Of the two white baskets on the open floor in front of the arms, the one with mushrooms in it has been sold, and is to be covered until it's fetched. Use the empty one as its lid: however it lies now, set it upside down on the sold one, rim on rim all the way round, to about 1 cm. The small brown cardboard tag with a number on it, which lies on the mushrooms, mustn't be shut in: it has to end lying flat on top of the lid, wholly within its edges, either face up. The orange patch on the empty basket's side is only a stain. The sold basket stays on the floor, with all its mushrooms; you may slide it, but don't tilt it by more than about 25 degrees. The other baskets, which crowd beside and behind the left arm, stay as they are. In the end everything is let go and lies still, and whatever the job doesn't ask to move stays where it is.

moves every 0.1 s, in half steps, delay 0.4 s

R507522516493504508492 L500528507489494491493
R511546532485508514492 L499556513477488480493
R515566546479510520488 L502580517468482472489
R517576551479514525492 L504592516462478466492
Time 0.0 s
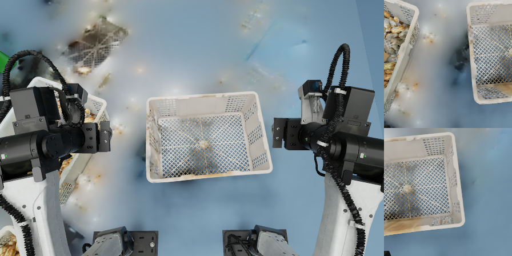C568 R565639301503585552600495502094 L432639300501588547600500498094

R516574548481516528489 L509584508465476464488
R515568546486516529492 L515576502467474460492
R515568546485518530488 L521566496471470458488
R515572546485518530492 L526558494475468455491
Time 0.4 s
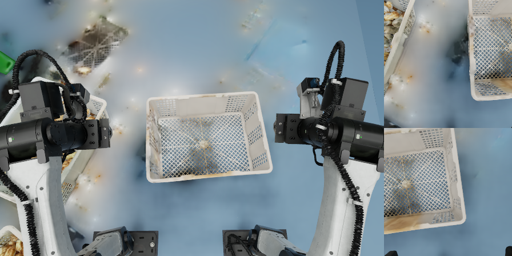C568 R567647305501590544600499500081 L431647302504593537600494504083

R515576546485520533488 L531546490479468453486
R516576544488520532491 L537536489481466452490
R517576542488522532487 L540528491485466450486
R518576541488522532491 L542524492486466448491
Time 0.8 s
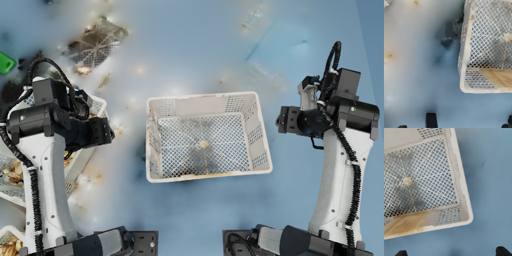C568 R571657310495594535599508492069 L431659303513596523597483516070

R508554530494516527495 L534514497492474458495
R509554528494516527491 L534506501495474458489
R511556529493518528491 L536502505497472457489
R508550523494516527495 L531498502497476461495
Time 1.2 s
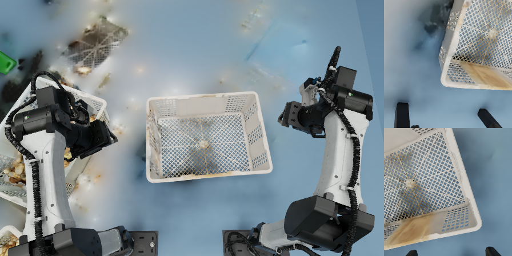C568 R575672317486595526596520479051 L435667300530594517587466536050

R513560526493518528491 L533494507501474459489
R513558529496518528491 L534490513504472456489
R508546523495516525495 L531490511505478464494
R510556527494516527491 L529488522507476460487
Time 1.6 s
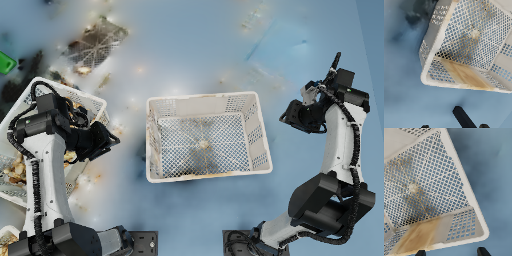C568 R578681321479595523592527471040 L438671300542589519576454547037

R511558529496518528491 L527486534513474457487
R508542526499516525495 L522488526510478462493
R510544527499516525491 L518500541510478462492
R511544529501516526491 L514510559513478461492
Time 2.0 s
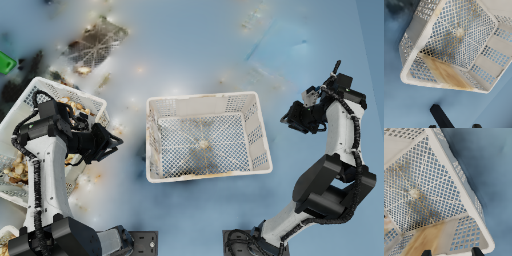C568 R581691323473594521587533463030 L441674301552582523562445556024

R506542529500516523495 L512518560510480462500
R507548527499516525494 L507536564506484466496
R504544525499516525494 L504544565505486471500
R505546528501516526500 L505552568504488472500
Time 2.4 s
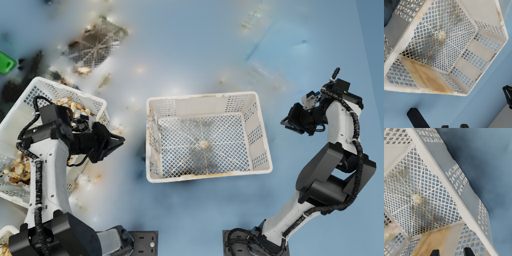C568 R583701326467592520581539456017 L443676305560574532548436560006

R503532523501512522500 L509536549503492479500
R501532522501512522500 L508538546504494481500
R500534523503512523500 L511544545503496483500
R501544526502514524500 L514562547501498482500
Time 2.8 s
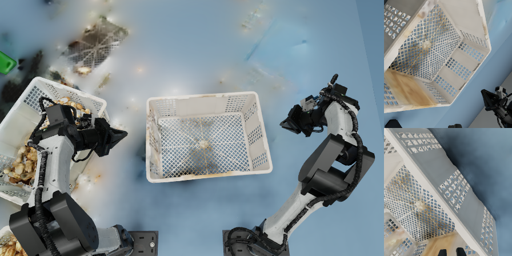C568 R584710328461590521575544450008 L443685313564566539535430562000

R499536518500512523500 L517550535500500484500
R497538517500512523492 L517552531498500487500
R495536520502512524492 L517554531500500488500
R495544525501514526500 L517570535497500489500
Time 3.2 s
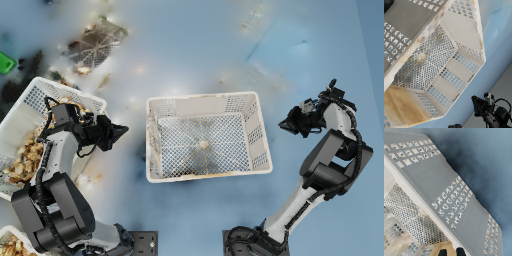C568 R585717330457587522570548447008 L441693321564564542529429564000

R494536518500512523500 L516556523497500489500
R491538516500512523500 L516558521497500494500
R490538517502512524500 L515560522498500496500
R487548518501512526500 L516580523495500497500
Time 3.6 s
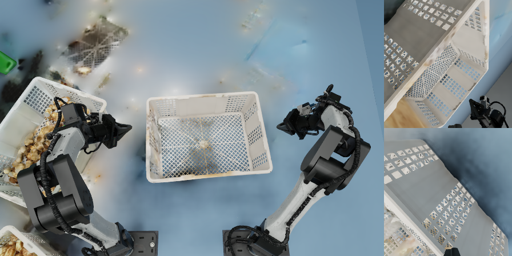C568 R585724332452585524565552444000 L442703326565563542526429565000

R489538515500510523500 L514568515493500496500
R486538513499510525500 L513568514494500499500
R484536516502510524500 L511568518497498501500
R481544517501510526500 L512584519496498502500
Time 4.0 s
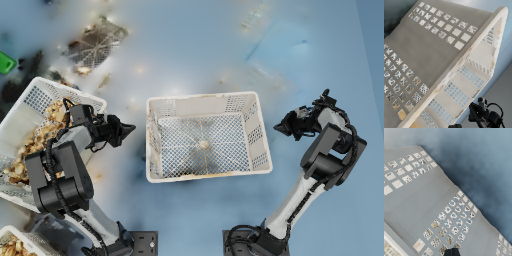C568 R584732334448582525559556442000 L443713329566563541525430567000

R482536511500508523500 L511568513
R476538509499508525500 L512568511495498501500
R472536512501508526500 L512570511
R470540515501506526500 L515582511496498502500
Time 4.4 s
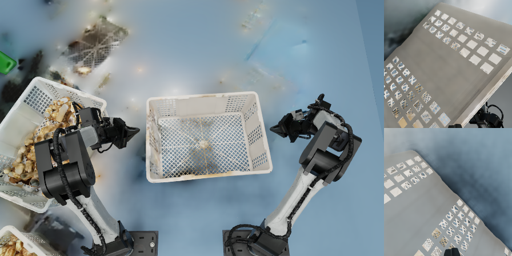C568 R583739335444578527554559440000 L444725331565564540525432569000

R473534510499506525500 L514568508
R473528507500506523500 L511556509496498502500
R471520506500506523500 L507544511
R470518508501504522500 L508544509
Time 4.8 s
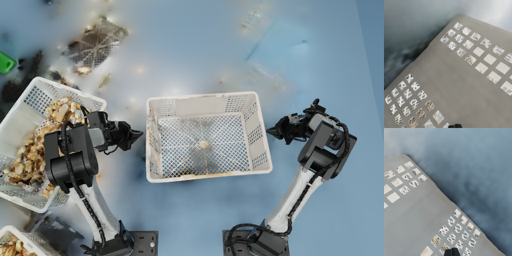C568 R581746336441576528549561438000 L446734331564566539525434571000

R470520504499504522500 L509542505
R470518504498502520500 L509534508499500502500
R472512505498502520500 L509528508
R475508504499502518500 L509526508
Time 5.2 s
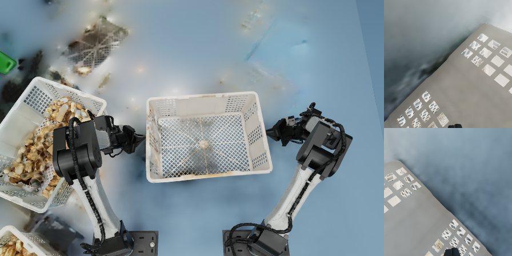C568 R579752336437572530544564438000 L447745331563568537525437573000

R475506504499502518500 L508526507
R476508502499504518500 L507526504
R476510502497504517500 L507526504498500499500
R477508500497502517500 L506520506
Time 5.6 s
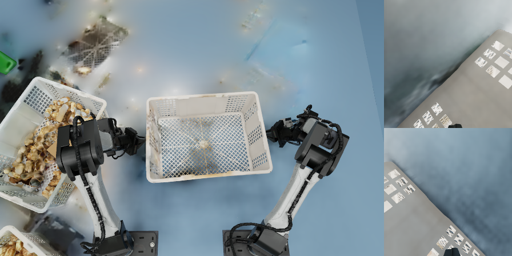C568 R577755336435570530542565437000 L448750330562569537526437573000

R476506498497502517500 L508514507
R478502499497502517500 L506510506
R479500500497502517500 L506508506
R479500500497502517500 L506508506
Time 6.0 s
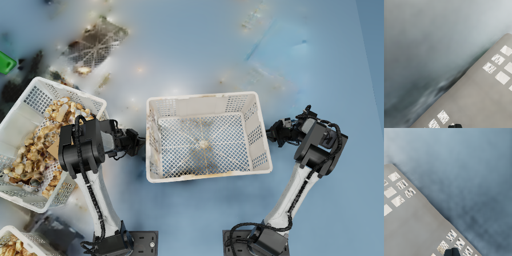C568 R577756337435569531541566437000 L448752330562569538526437574000

R480500498496502514500 L506508506
R481500493495502513500 L506508501
R485496494494500510500 L505506499
R490496494495500509500 L504502498
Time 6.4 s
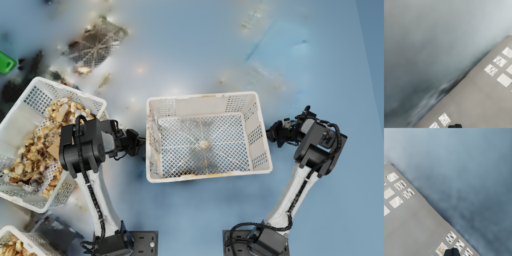C568 R576757337434568531540567438000 L448753330561569538526437574000

R494498494495500504500
R497500494
R499500495
hold
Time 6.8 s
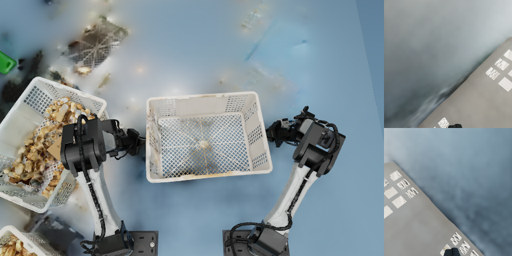C568 R574757338431565531537569437000 L449754331562569537526438574000

hold
hold
R483494502500496500500 L516496496497504498500
R466488506500492500500 L532490493494510499500
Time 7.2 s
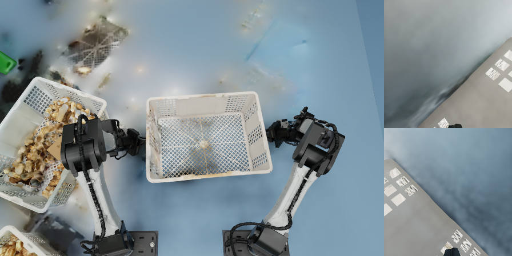C568 R573757337430564530535568436000 L449754331562569537526438574000

R458490508500490500500 L539490493494512499500
R457490507500490500500 L540492491494512499500
R464490507501492498500 L533492491497510498500
R472488505501494498500 L527492493498508499500
R480488507501494498500 L524492495500508500500
R479486509504494498500 L526490494500508500500
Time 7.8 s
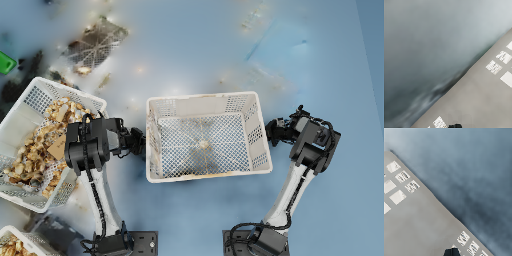C568 R569757338428564527538568437000 L454754331563570534529438573000

R458484497498492508500 L544482488499512490500
R436480483490492517500 L559472481499516478500
R417476475486490524500 L576462477500522472500
R399470467481488533500 L593454471499526465500
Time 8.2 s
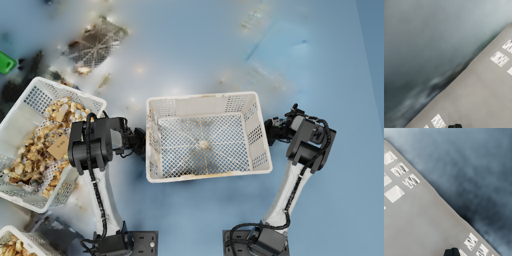C568 R565757338428564524539568438000 L456754331564570531531439573000

R402460473484490532500 L591444479504526465500
R408448479486490531500 L588432488508526466500
R406436475485492533500 L588420488509526464500
R405424473484492535500 L590410488510528462500
R407416474483492537500 L594400485510528459500
R410410476483494537500 L598390483510530455500
R410416476483494537500 L598392483512530456500
R416414477486496536500 L597392484512530456500
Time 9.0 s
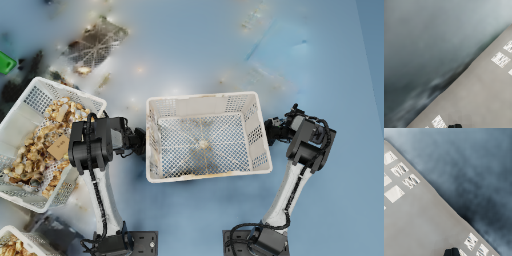C568 R565757337428565524539568437000 L456754331563571531531439573000

R424412479486496536500 L598392483510530455500
R430408480487498534500 L598386487512530456500
R429414482487498534500 L598390487512530456500
R436410483490498533500 L597384496513530457500
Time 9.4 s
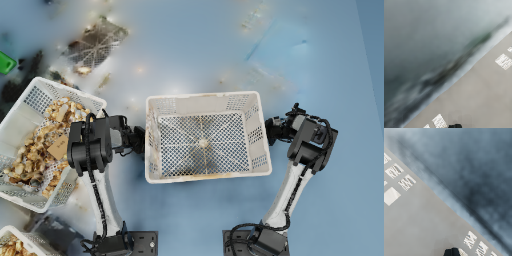C568 R565754337428565524539567437000 L456751332563571532532439572000

R444404486491500532500 L597382496512530459500
R442412485491500532500 L595388495511530460500
R447406488492500530500 L593384499513530461500
R450400490493500528500 L592378500513530461500
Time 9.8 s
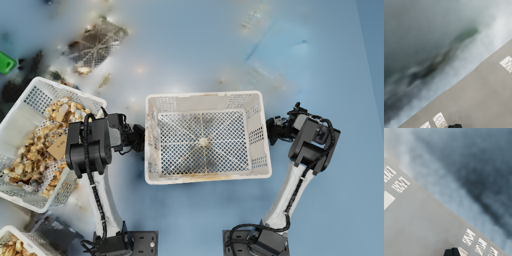C568 R565751337428565524539567437000 L456748332564570532531438572000

R446406490493500528500 L590386497513528461500
R450400490496500528500 L592380498513528461500
R455396490495502529500 L595374500512530463500
R451406488493500528500 L592384498512530463500
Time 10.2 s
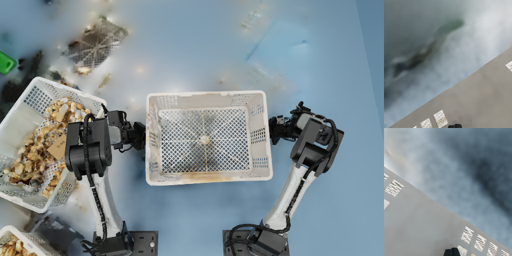C568 R567747336428564525537567436000 L457744334565569531532438571000

R453400489495502529500 L595378500512530463500
R456396488496502528500 L596374498512530463500
R452404491496500528500 L594382494510530462500
R455398490496500528500 L596374498512530463500
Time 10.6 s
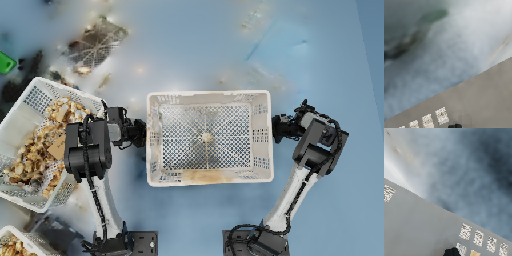C568 R568742336428564527536567436000 L459739335566568530532437571000

R449410492496500528500 L589386494512528463500
R454404492496500528500 L593382491512530463500
R457394494498500527500 L596374493510530462500
R456402496499500525500 L595380492512530463500
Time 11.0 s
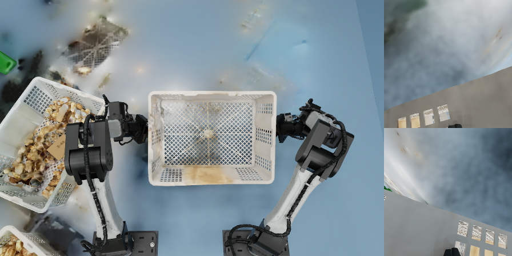C568 R571737336429564528535567435000 L461735337568568529533437570000

R453408498499500525500 L591388490512528463500
R451412501502498524500 L590392485512528463500
R451412501502498524500 L588392484509528464500
R452414500502498524500 L588394484509528464500
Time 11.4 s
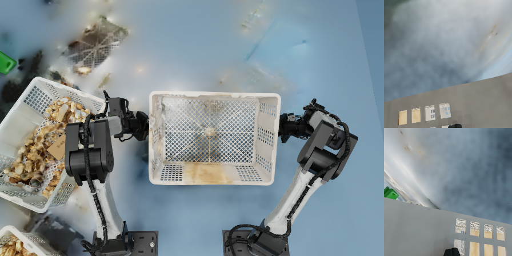C568 R572734335428564529532567433000 L463731339569567527534437569000

R451416501502498524500 L587396486511528465500
R448420502502498524500 L585398485514526464500
R446422501502498524500 L583402484513526466500
R446424501502496524500 L583402484513526466500
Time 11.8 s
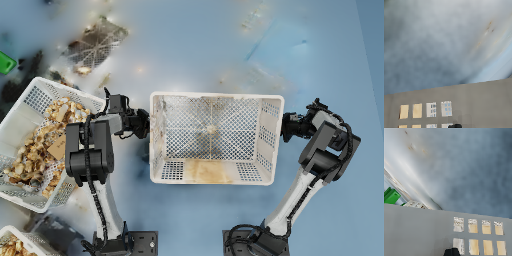C568 R573731335429564529532567433000 L464729340570567526535437569000

R446424501502496524500 L583404484513526466500
R445424503502496524500 L583404484513526466500
R446424501502496524500 L582404483513526466500
R447416504501498526500 L585396480513526466500
R448410507501498526500 L587388477514528464500
R455394511505498524500 L593378480512528463500
R455396511505498524500 L591384479512528463500
R461386515508498523500 L593380482512530463500
R456396512506498522500 L591388483512528463500
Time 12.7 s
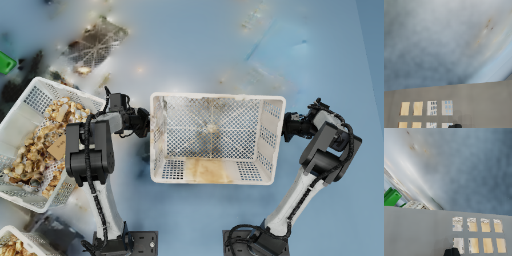C568 R573730335429563530532567433000 L464728340570567526535437569000

R459390506506500522500 L595376488512530463500
R455398502505498524500 L590382488511528465500
R459388499505500524500 L593370491512528463500
R456398500505498524500 L589378487514528464500
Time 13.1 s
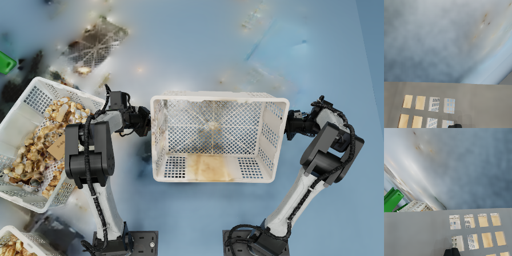C568 R575726336429563531531568433000 L466724340571566525535436568000

R458386501505500524500 L592366489513528466500
R454392503505498524500 L589374487513528466500
R451400504505498524500 L585382485513526466500
R452390502505498524500 L587374486513526466500
